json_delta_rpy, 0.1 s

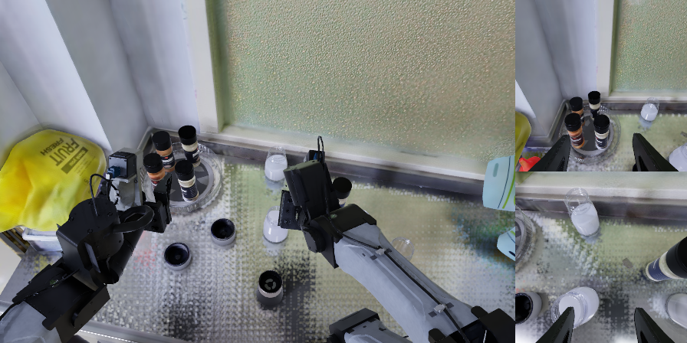R 277 -176 120, 67 -2 -75, -15 -98 -11, 57. L 276 97 254, 95 -28 -17, -28 -96 0, 59. Camera -139 -46 805, 60 -6 -80, -10 -100 0

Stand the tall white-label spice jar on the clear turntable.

{"right": {"position": {"x": 0.0, "y": 0.1, "z": 0.0}, "rotation": {"roll": -1.1, "pitch": 0.1, "yaw": -3.6}, "grip": 0.62}, "left": {"position": {"x": 0.1, "y": 0.4, "z": 0.0}}}
